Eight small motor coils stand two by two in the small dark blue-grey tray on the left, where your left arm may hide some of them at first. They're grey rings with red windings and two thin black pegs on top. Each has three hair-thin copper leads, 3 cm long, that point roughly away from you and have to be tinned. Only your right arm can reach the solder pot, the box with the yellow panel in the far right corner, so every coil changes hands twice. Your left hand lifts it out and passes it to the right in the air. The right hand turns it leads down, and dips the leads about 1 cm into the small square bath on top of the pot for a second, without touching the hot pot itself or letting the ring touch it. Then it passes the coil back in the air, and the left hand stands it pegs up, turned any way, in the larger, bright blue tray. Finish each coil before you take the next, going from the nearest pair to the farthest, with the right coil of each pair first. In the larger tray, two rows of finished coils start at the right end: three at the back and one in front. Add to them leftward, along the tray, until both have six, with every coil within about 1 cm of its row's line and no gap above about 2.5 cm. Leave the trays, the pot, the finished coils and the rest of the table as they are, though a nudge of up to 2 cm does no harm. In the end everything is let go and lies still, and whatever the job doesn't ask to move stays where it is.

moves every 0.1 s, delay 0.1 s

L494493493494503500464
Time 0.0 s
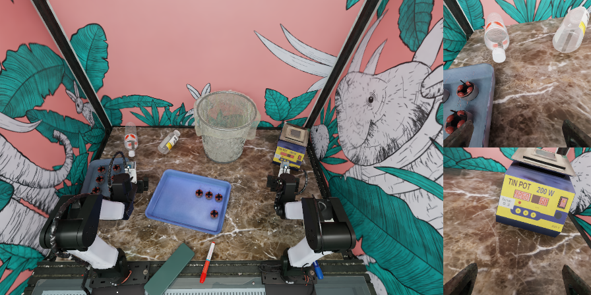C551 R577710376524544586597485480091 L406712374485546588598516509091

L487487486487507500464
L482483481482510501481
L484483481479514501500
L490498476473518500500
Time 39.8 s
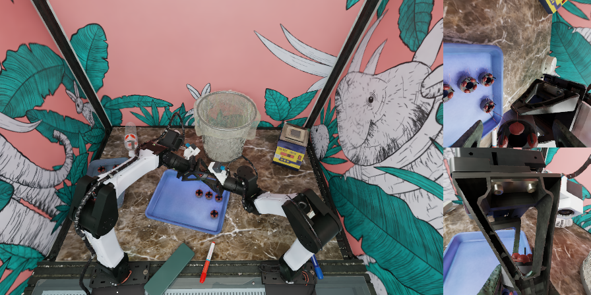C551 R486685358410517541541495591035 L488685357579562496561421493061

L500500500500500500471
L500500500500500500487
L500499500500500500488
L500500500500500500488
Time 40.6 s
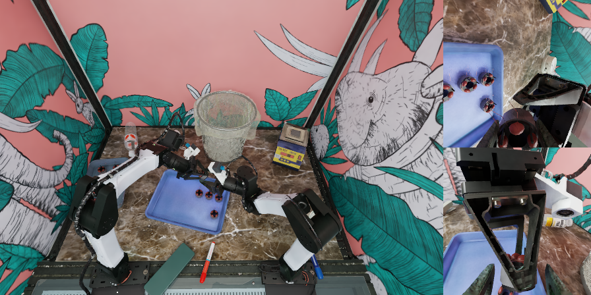C551 R485685358410517541541495591053 L488685357578562496561421493035

hold
hold
R505504498500500500526 L497497502
R509508496500500500526 L495495503
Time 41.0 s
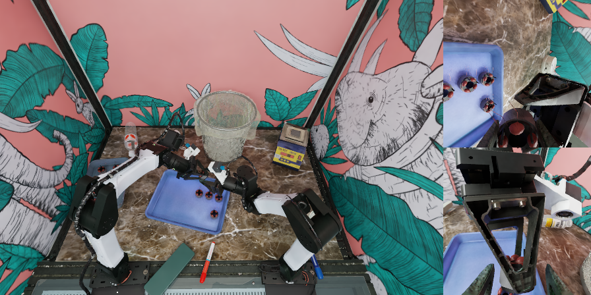C551 R485685358410517541541495591060 L488685357578562495562421493035

R515512494500500500514 L492492504
R519518492 L491489506
R531515494498504499500 L491490500506504503490
R541508496499507499500 L492494492511509507490
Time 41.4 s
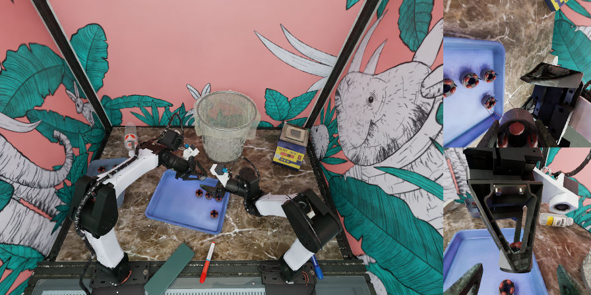C551 R488688357410517540540495591079 L487685356578563494563422494035

R537502497500508500500 L494498489511509508490
R538492499501508501500 L495502486513511511490
R538490501500509500500 L496504483516512512490
R534493500499508500500 L496502486515511510490
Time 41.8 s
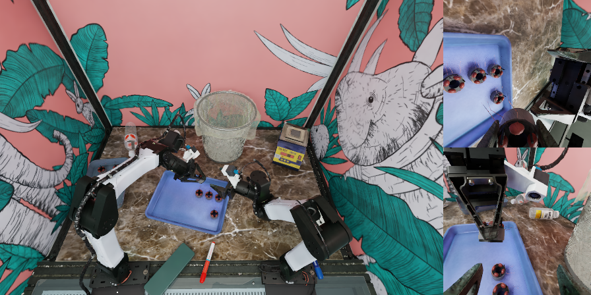C551 R499686358414516548548494588079 L486687353572569491567428484035

R536494501497509499500 L495504485516512511490
R537497501495509498500 L494509485516512513490
R532502500493507497500 L493511486514510512490
R522508499493505498500 L493514484515512514490
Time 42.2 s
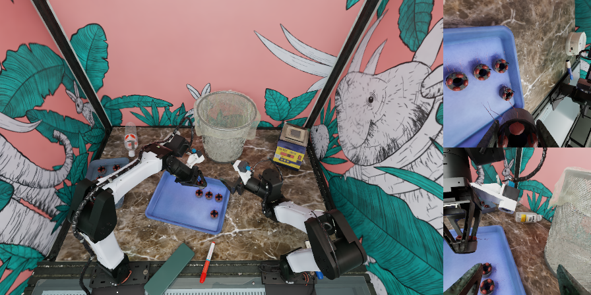C551 R510678361419512557556491582079 L487690347563577491571438467035

R509516496492501498500 L493516485518513515490
R504518495493500498500 L493519485520515516490
R504516496494500498500 L494521486521516517490
R504515496494501498500 L494522492522515517490
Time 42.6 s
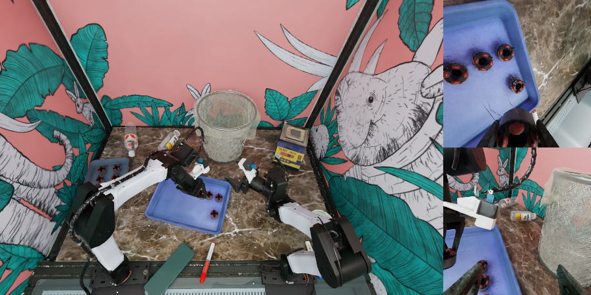C551 R513677361420513558558492581079 L486697339550586491572452450035

R504515496495501498500 L495522496523515517490
R503513496495501499500 L494513502518510512490
R503509497497501499500 L494511505518510510490
R502503499 L495510508517509509490
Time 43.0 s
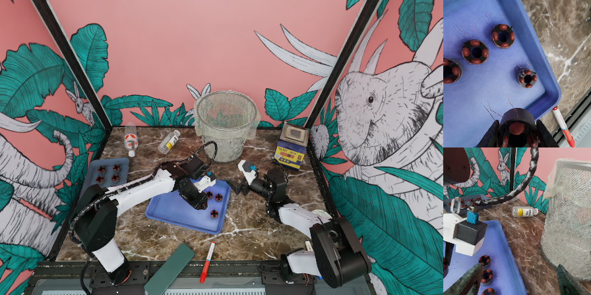C551 R514681360420517558558495582079 L486705334536593496569471434035

L495512506517509510490
R501498501 L497506505513507507490
R501498501 L497506508512506506490
L496506510511504506490
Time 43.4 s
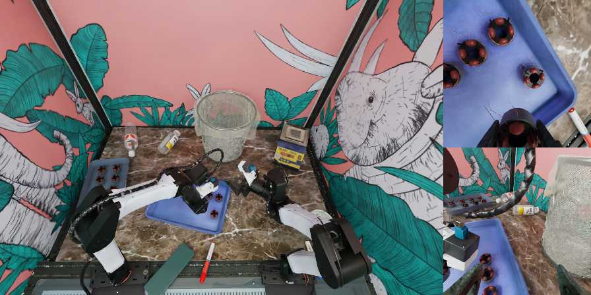C551 R514681360420517558558495582079 L486709333528596502564483425035

L496508508511505507490
L496509506510505507490
L496510506509505507490
L496511507509504507490
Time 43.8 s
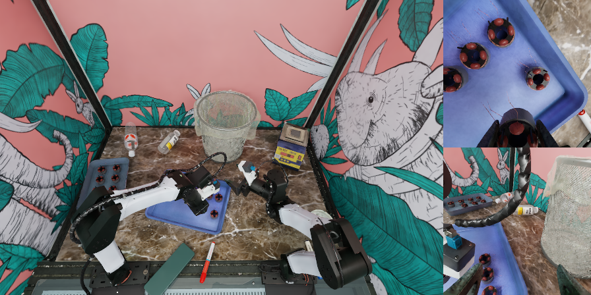C551 R514681360420517558558495581079 L486710333525597506561489421035

L496510507508504506490
L496508507507502505490
L496506507505501504490
L496504508505500503490
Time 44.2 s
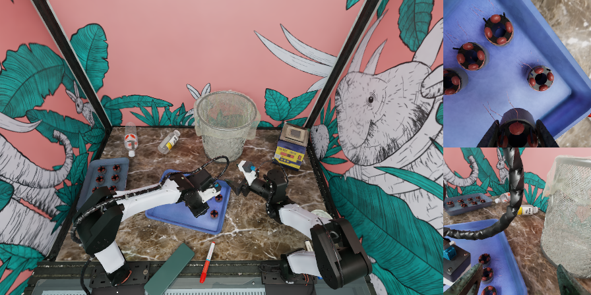C551 R514681360421517558558495581079 L485712333522597510558495419035

L497504507504500503490
L496503506504500503490
L496504506503500503490
L497503505503500503490
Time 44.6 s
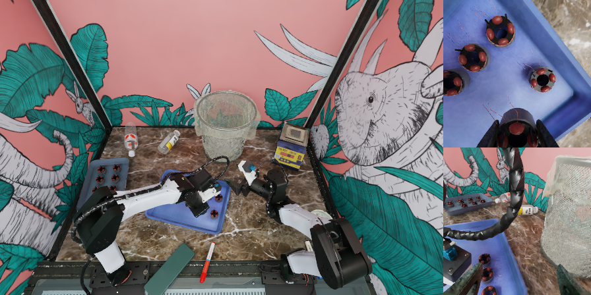C551 R514681360421517558558495581079 L485713334521597511558497418035

L498502503
L499501502
hold
hold
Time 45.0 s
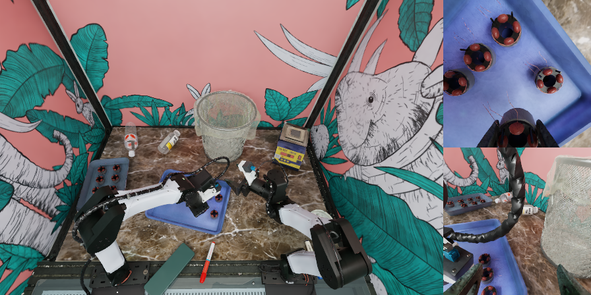C551 R514681360421517558558495581079 L485713335519597513558500418035

hold
hold
L502509499
L504516499
L505521500
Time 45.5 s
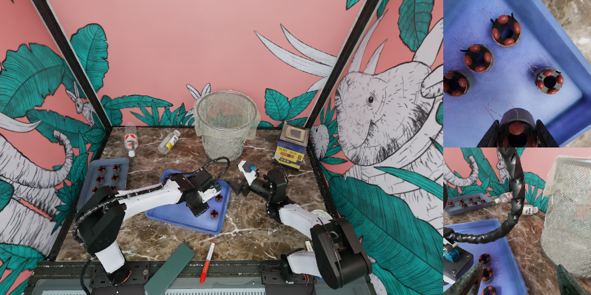C551 R514681360421517558558495581079 L485714335519597513557500418035

L505520501
L505514502
L505508503
L504506502
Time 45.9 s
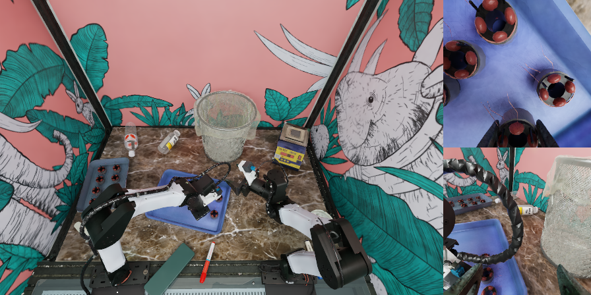C551 R514681360421517558558495581079 L485721334518598512557500418035

L503507502
L502509501
L501510501
L501509501
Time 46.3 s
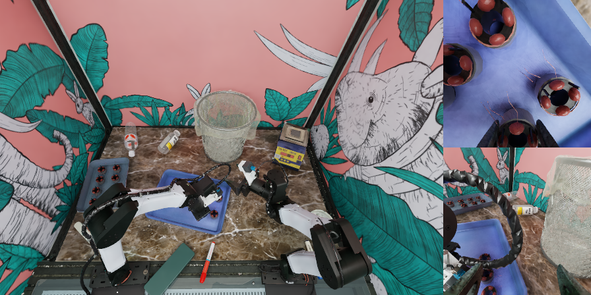C551 R514681360421517558558495581079 L486723335519597513557500418035

L501505501
L501502501
hold
hold
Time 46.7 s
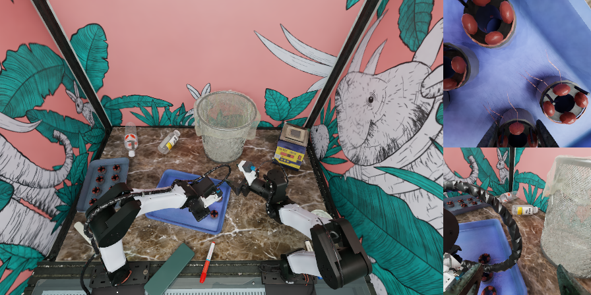C551 R514681360421517558558495581079 L486725335519597513557500418035

hold
hold
L499501500499499500514
L500501500500499500512
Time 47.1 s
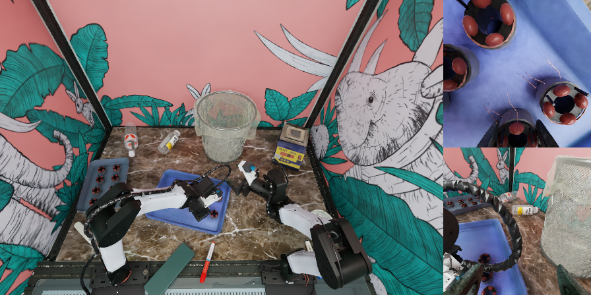C551 R514681360421517558558495581079 L486725335519597513557500418036

L500500500500499500509
hold
hold
hold
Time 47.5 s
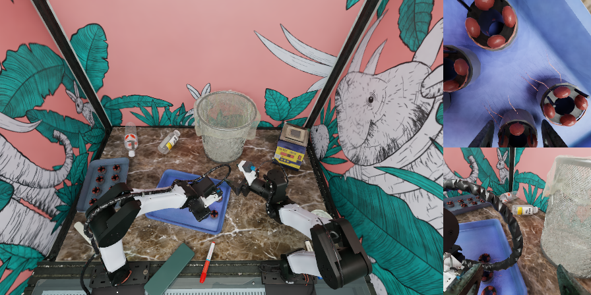C551 R514681360421517558558495581079 L487725335520597514557500418047

L499486499
L499471499
L499461500
L489457503501499498508
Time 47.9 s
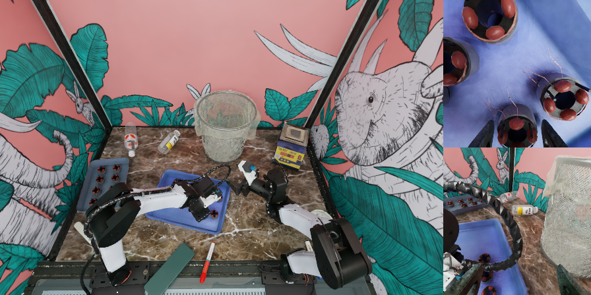C551 R514681360421517558558495581079 L486723334517598512558500418047

L474461504501498498508
L461469503500497499500
L452480503499495501500
L450488500498495501500
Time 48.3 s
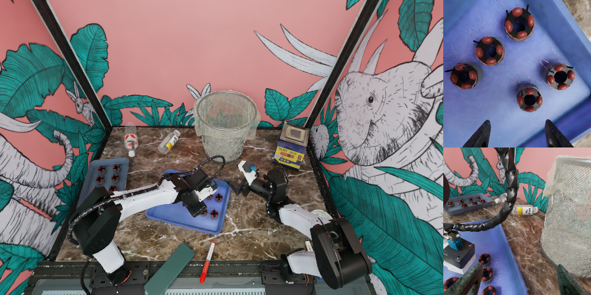C551 R514681360421517558558495581079 L479713337519597515561500421054

L451491499498495501500
L467491498
L469491499500497499500
L467492499500497498500
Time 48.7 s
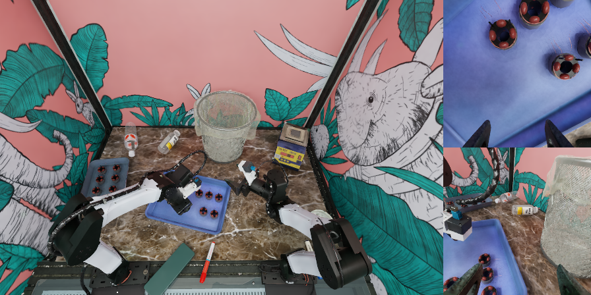C551 R514681360421517558558495581079 L465711337516597516568501427054

L457493500499495498500
L469491501500497498500
L471492500500498498500
L468494498499498498500
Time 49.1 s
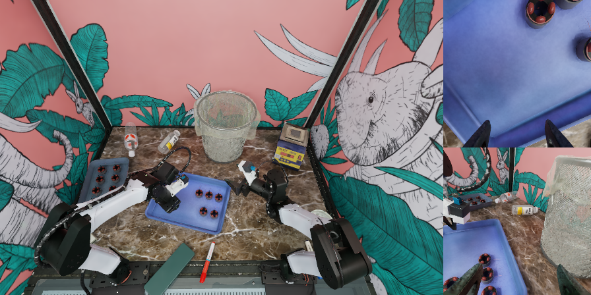C551 R514681360421517558558495581079 L454710338514597518574501432054

L458495498498495499500
L469494498499497499500
L472494497499498499500
L469496497499498498500
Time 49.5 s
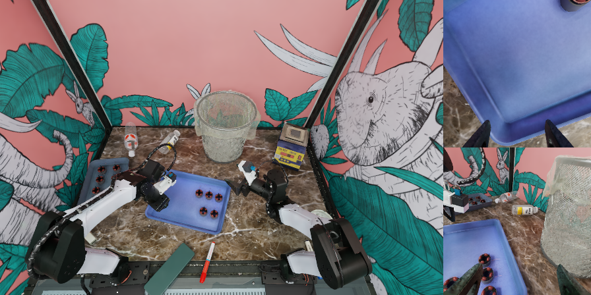C551 R514681360421517558558495581079 L443709339513597518579501439054

L459496498499496498500
L470495498
L473495497500499498500
L471496498500499498500
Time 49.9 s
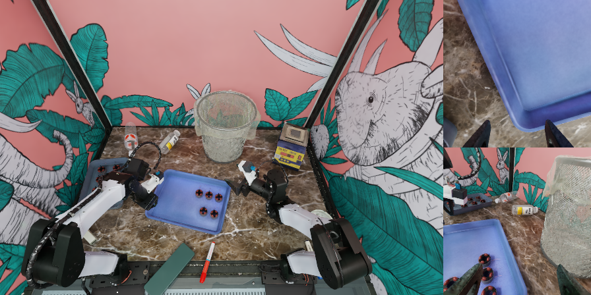C551 R514681360421517558558495581079 L431709340511598519584501445054

L461497498499496498500
L473496498
R490503499500498500500 L475496497500500497500
R481507497500496500500 L472496499500499497500
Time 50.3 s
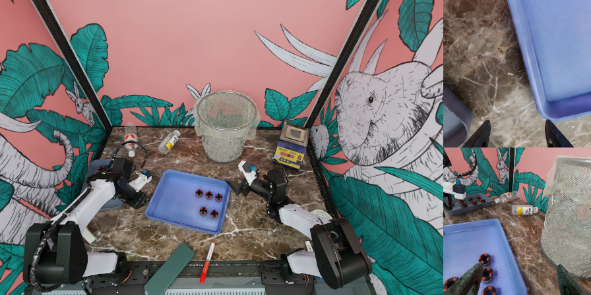C551 R514681360421517558558495581079 L420709340509598519588501452054

R473511497500494500500 L462496500500496497500
R478510499500496500500 L474496500
R479508500501496500500 L476496502501500498500
R477504501502496500500 L472495506502499498500
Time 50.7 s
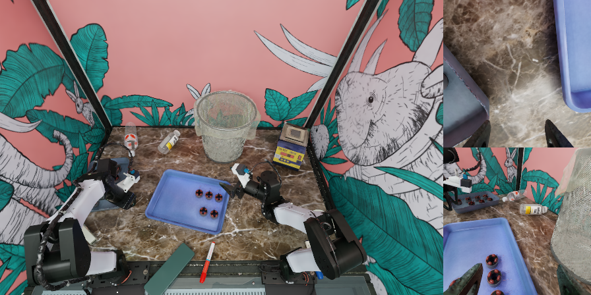C551 R508685358417518553553496584079 L409710339508598518591500459054

R471507500501495500500 L461494508502496498500
R478504502501497500500 L472493508502498498500
R477501503502497501500 L473493508503499498500
R475499504502497501500 L471494508503499497500
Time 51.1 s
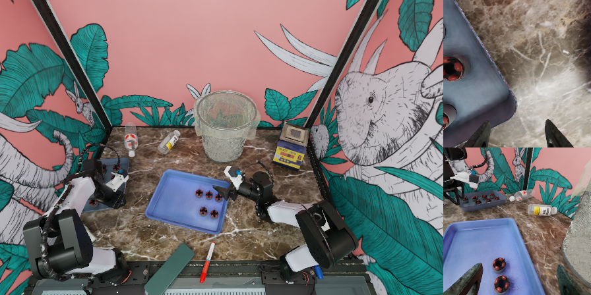C551 R501688356415519548548495587079 L398711340507598518594500466054

R468501503502495501500 L461494508503496497500
R476500503501496501500 L472494508503498498500
R478496505501497501500 L473495508503499498500
R476492507501496500500 L470495509504498498500
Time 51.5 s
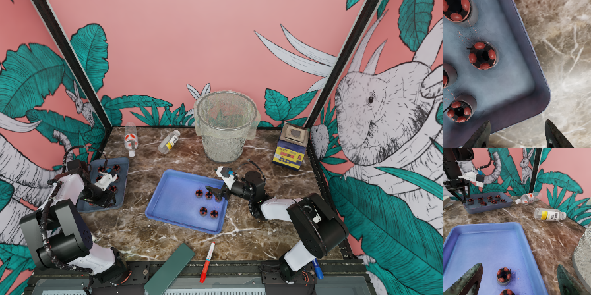C551 R493688356412518544544494590079 L387711340506598518596499472054

R472490507500495500500 L463496510504496498500
R477496506499496499500 L470496508504497499500
R487506502497498498500 L477497509504500499500
R493512500495499497500 L481498508504501499500
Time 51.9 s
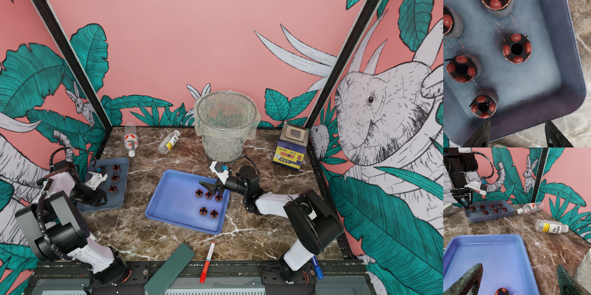C551 R486682358410513541540491591079 L377713341506598518598498479054

R495513500495499497500 L480499508504501499500
R496511500496499497500 L482498508504501499500
R496510500496499498500 L485497508504502499500
R495509500497499498500 L487496509504502499500
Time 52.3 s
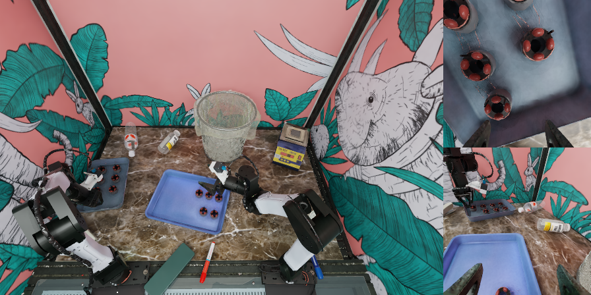C551 R486683358410514541540492591079 L372715341505598517598498480054

R496508500497499498500 L489496508504502499500
R497504500 L489496507504501499500
L489495507504501499500
L490495507504501499500
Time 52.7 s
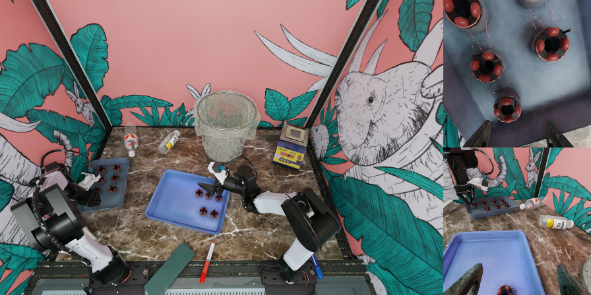C551 R485685358410517540539494592079 L369716342505598517598498481054

L492494507505502499500
L495494506504502499500
L497494506504502499500
L498494506504502498500
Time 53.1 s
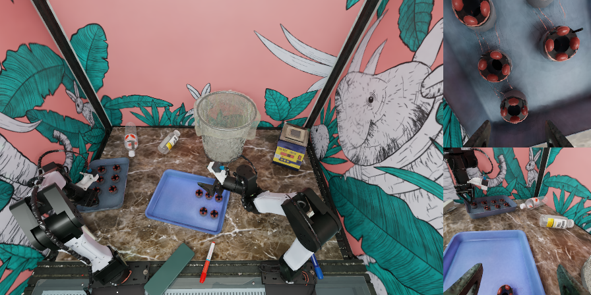C551 R485685359410518539539494592079 L367716342505598518598499481054

L498494506504502498500
L498494505504502498500
L498494504503501499500
L500496502
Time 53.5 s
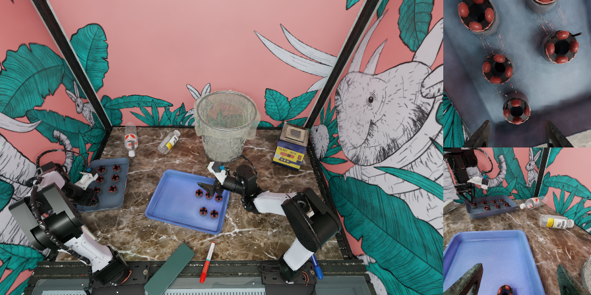C551 R485685359410518539539494592079 L366715343505598520598499480054

L501498501
hold
hold
hold
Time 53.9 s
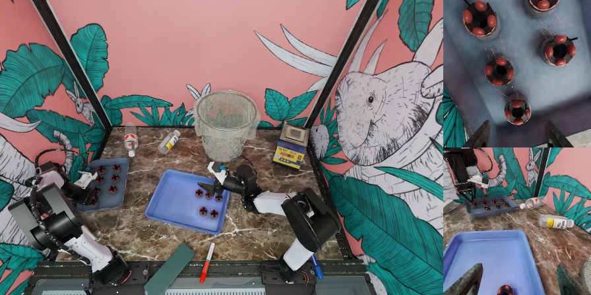C551 R485685359410518539539494592079 L366715344506597522598498479054

hold
hold
L500508499
L500514499
L501519498
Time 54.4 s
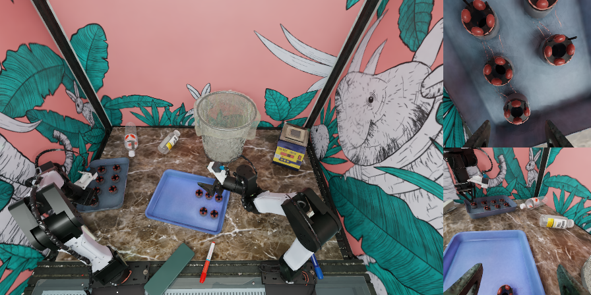C551 R485685359410518539539494592079 L366715344506598521598498479054

L502523496499500499500
L503522496
L501517498
L502515498
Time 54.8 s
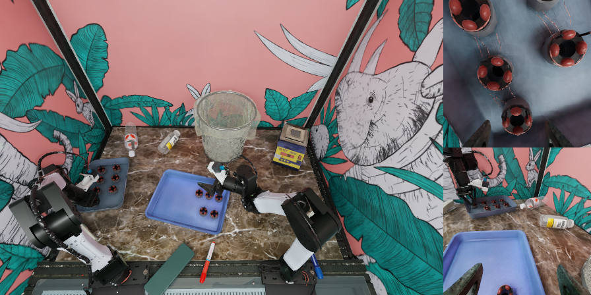C551 R485685359410518539539494592079 L366719343507598521598498480054

L502515498
L503516497
L503517497
L503514497
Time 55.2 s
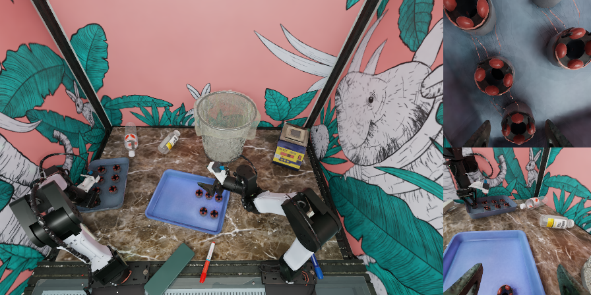C551 R485685359410518539539494592079 L366722344506597522598498480054

L503511497
L502509497
L503508497
L503507497
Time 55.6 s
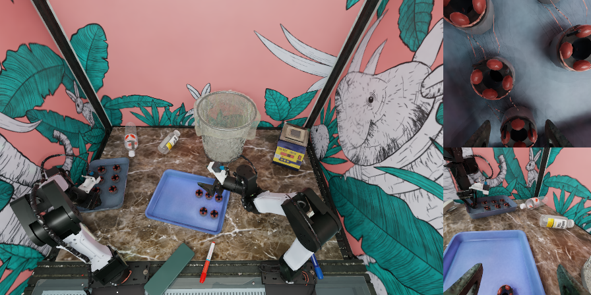C551 R485685359410518539539494592079 L366723344506597522598498480054

L502504498
hold
hold
hold
